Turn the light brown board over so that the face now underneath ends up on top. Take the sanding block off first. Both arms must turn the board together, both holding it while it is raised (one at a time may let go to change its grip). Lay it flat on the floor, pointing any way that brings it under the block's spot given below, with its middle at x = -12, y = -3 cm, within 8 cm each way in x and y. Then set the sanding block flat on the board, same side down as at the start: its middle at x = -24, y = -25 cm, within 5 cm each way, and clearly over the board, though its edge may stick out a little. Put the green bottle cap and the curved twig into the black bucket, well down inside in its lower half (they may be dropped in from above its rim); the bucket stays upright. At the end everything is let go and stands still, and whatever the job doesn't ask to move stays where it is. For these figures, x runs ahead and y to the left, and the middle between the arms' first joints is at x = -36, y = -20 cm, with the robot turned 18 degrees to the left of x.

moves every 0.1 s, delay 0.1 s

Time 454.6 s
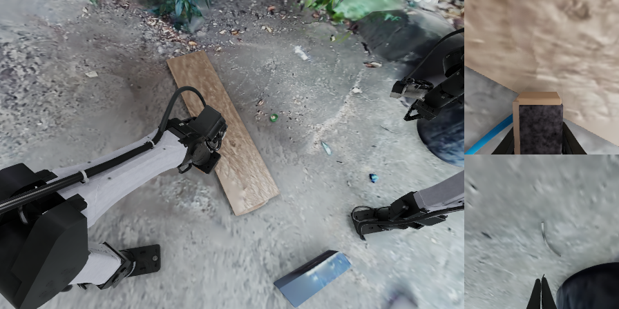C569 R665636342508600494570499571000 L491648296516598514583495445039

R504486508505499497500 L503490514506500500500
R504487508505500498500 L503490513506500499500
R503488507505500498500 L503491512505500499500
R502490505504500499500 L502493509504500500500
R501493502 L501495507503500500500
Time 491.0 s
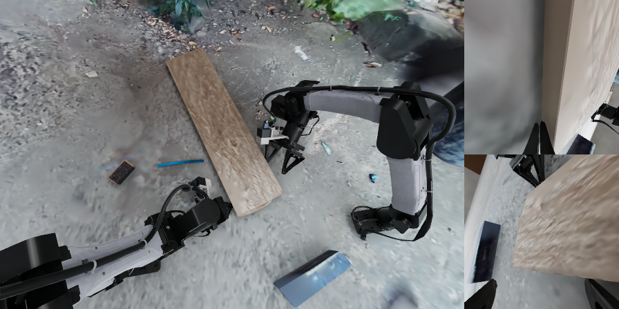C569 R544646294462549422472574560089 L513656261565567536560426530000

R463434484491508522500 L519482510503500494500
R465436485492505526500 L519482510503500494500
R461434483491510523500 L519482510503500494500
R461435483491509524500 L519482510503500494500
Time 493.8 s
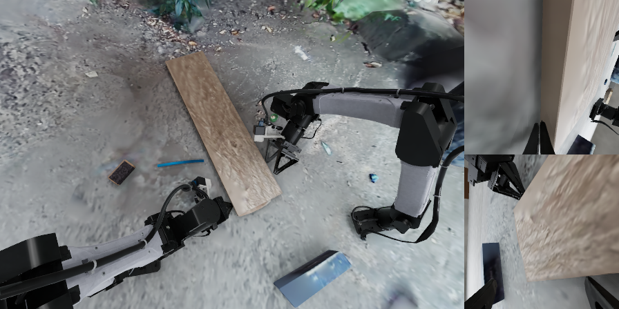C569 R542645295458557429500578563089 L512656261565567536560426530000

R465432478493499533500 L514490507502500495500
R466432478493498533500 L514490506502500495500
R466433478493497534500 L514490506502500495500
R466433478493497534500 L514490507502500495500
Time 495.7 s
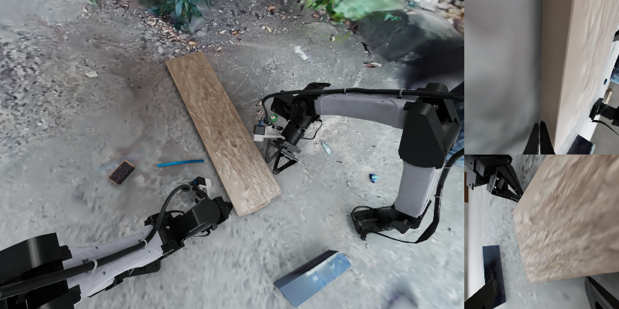C569 R541645295457557431503578562089 L512656261565567536560426530000

R477463485497503514500 L512492506501500497500
R471451480497503519500 L514491507502500496500
R465439476496502524500 L516489508502500496500
R467440477495500525500 L516490508502500496500
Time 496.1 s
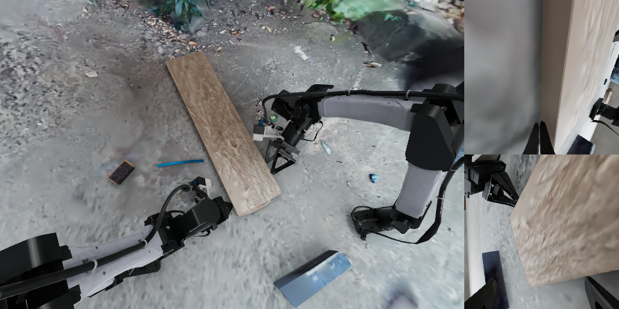C569 R541645295455560434511577563089 L512656261565567536560426530000

R463430474494498530500 L518488508502500495500
R464430474494495532490 L518488508502500495500
R465431474494493533490 L517488508502500495500
R466430473494491534494 L517488508502500495500
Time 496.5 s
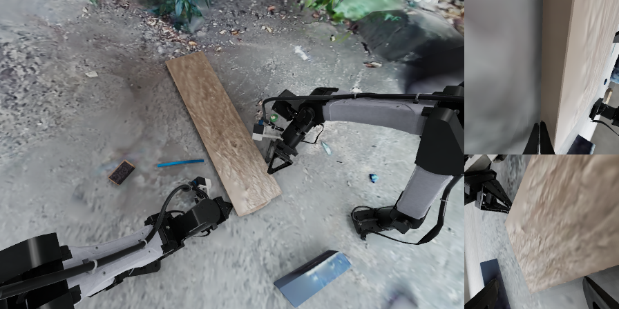C569 R540646296453564440520574564080 L512656261565567536560426530000

R466428472493490535500 L517488508502500495500
R467428471493490536500 L517488508502500495500
R466428471493490536500 L517488508502500495500
R467428471493490536500 L517488508502500495500
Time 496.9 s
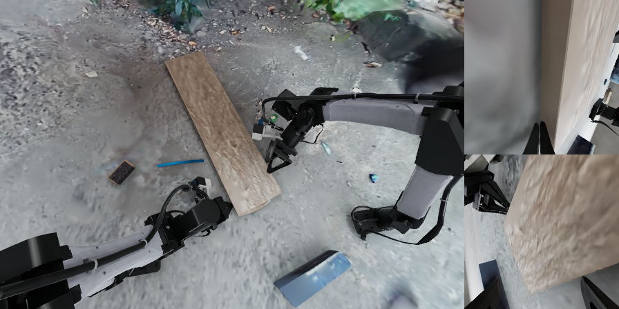C569 R540646296453565440520574564080 L512656261565567536560426530000

R467427471493490536500 L517489508502500495500
R467427471493490536500 L517488508502500495500
R467428471493489536500 L517489508502500495500
R467427471493489536500 L517489508502500495500
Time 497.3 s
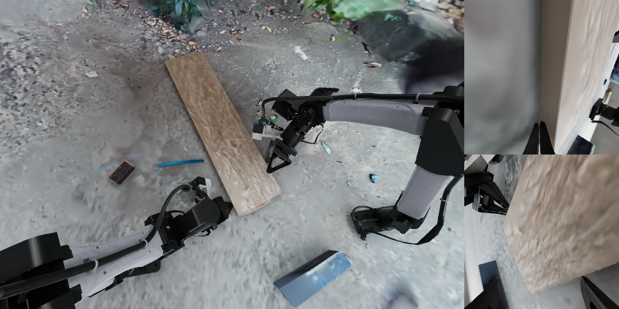C569 R540647296453565440521574564080 L513656261565567536560426530000

R467427471493489536500 L517489508502500495500
R467427471493489536500 L517489507502500495500
R500500500500500500500 L500500500500500500500
hold
R497497498
R497496498
R497496498
R505494502 L497496499498500504515
R512491506 L493492497496501509515
R520489510502498504500 L495489500493501513533
R524488514504498508500 L498489504492501515523
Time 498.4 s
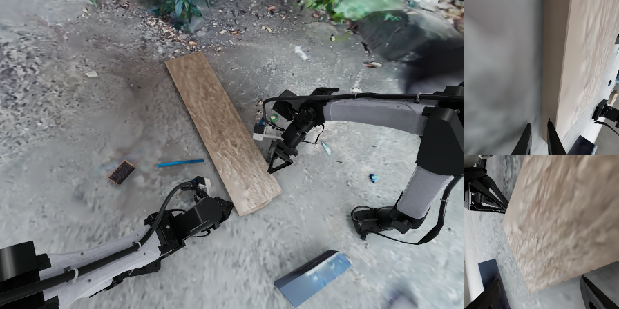C569 R542647296455565439521574564079 L511654261559574533566433534026

R521489516509497514504 L504490510491502516533
R519489510513495518500 L507490515491502516523
R515490504516493520500 L513489520491503516532
R514489502516493521500 L515489520491503516522
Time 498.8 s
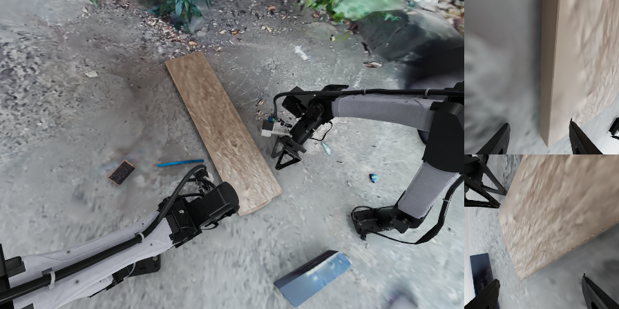C569 R547646300448565444509569572082 L511651264539589523579455541070

R515491503516493521500 L515495516495503508510
R516493502515493520500 L514504511498502502500
R516493502516493520500 L508508505
R515493501516493521500 L510505506
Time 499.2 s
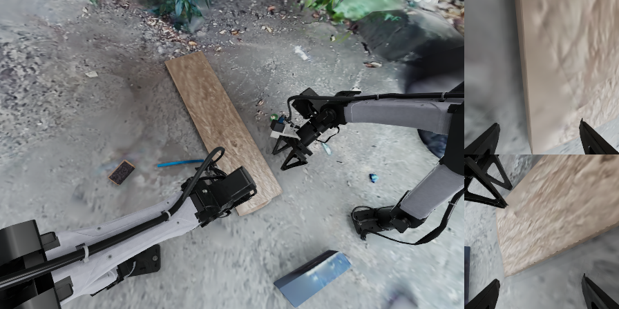C569 R549646301439562451492557582082 L514652268531593519584464541080

R515492501516493521500 L514498507
R516493501516493521500 L514496507
R516493501516493520500 L514492515500501497500
R515493501516493521500 L514490523500501496500
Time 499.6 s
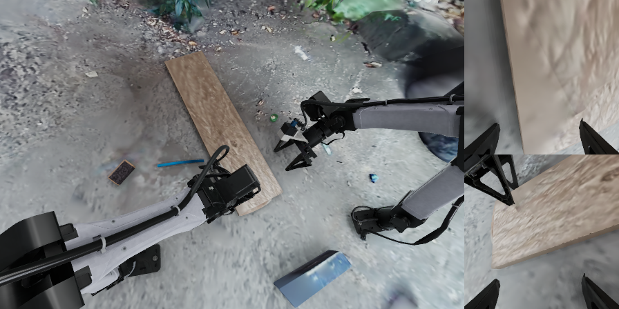C569 R552647302431557456476539589082 L517651270533593519583462541080

R515493500516493521505 L516490522500500496500
R515493499516493521505 L518492516500500497500
R515492499516492521500 L525491515501499496500
R515492500517492521500 L532488519502498494500
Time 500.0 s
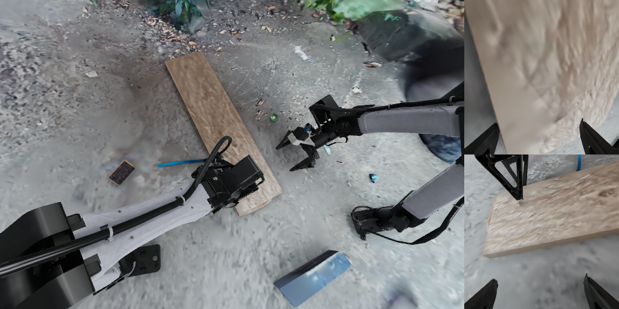C569 R555647303424551459466522591087 L519650273533593518583463542080

R511491499513495516500 L534487520503497493500
R509493497507497511500 L533485520504497493500
R507493496503498506500 L527485517504497493500
R507493497501500504500 L522485514504498494500
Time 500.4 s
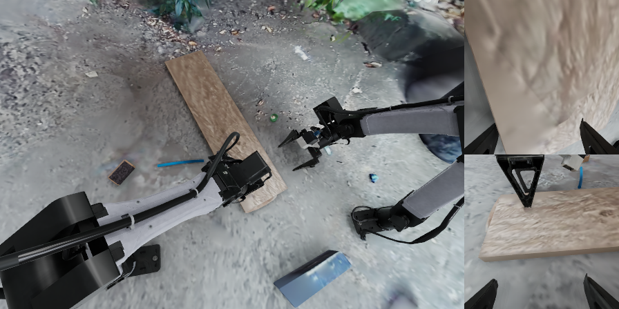C569 R557646303420544460458505591087 L524650276533593518582463544081

R507494498501500503500 L505486505503499497500
R507494498 L491486497502499499500
R505495499 L482486492501499501500
R503496498 L481489488503499496485
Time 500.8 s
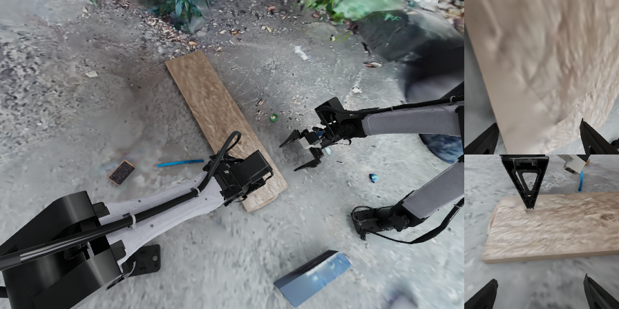C569 R558645303419543460458504591087 L523648276533592519581462544081

R502498499 L485495485505499492485
L487502481507499488471
L487503477508499486477
L486503477508499486468
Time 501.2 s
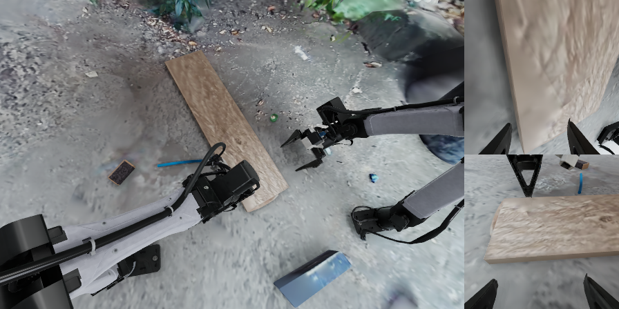C569 R559644302419542460458503591087 L520648271547584527574446540045

L487503480506499488478
L488503484505498490490
L491503490503498495500
L492503491502498496477
